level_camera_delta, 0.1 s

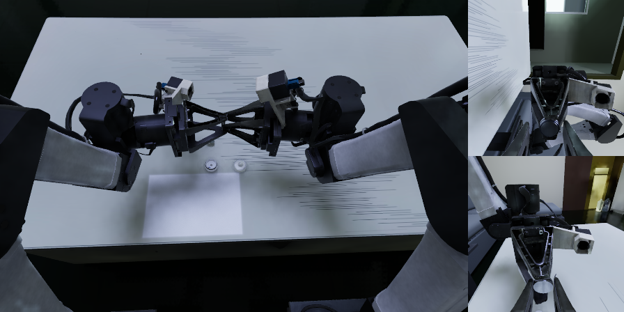R 1 403 283, -100 1 7, 7 3 100, 19. L -16 407 280, 99 1 15, 1 -100 2, 33. Camera 561, 2 88 47, 100 -3 0

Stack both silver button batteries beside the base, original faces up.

R500500500500500500495 L499497500501500499492
